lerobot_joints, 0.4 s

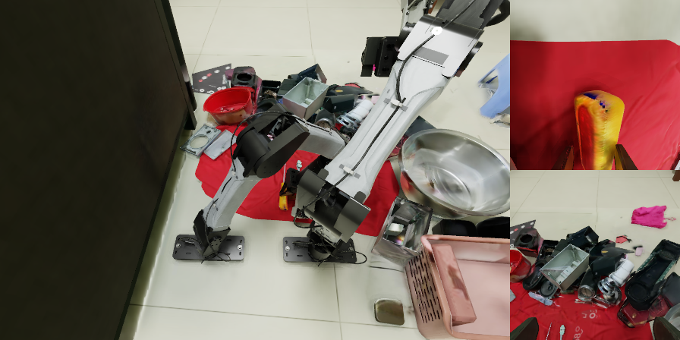R joints -40 69 105 -71 -35 -22, 262 -253 434, 88 0 -48, 0 -100 -1, 92. L joints -61 123 84 -79 -14 116, 174 -72 22, -2 52 -86, 1 86 51, 34. Camera -251 0 730, 59 4 -81, 3 -100 -2
{"right_j1.pos": -40.3, "right_j2.pos": 69.2, "right_j3.pos": 104.5, "right_j4.pos": -71.2, "right_j5.pos": -34.5, "right_j6.pos": -21.9, "right_grip.pos": 100, "left_j1.pos": -60.6, "left_j2.pos": 123.5, "left_j3.pos": 84.4, "left_j4.pos": -78.9, "left_j5.pos": -13.7, "left_j6.pos": 116.4, "left_grip.pos": 37}

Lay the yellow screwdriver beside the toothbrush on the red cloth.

{"right_j1.pos": -40.3, "right_j2.pos": 69.2, "right_j3.pos": 104.5, "right_j4.pos": -71.2, "right_j5.pos": -34.5, "right_j6.pos": -21.9, "right_grip.pos": 100, "left_j1.pos": -60.4, "left_j2.pos": 118.7, "left_j3.pos": 84.2, "left_j4.pos": -79.3, "left_j5.pos": -13.4, "left_j6.pos": 116.9, "left_grip.pos": 36}
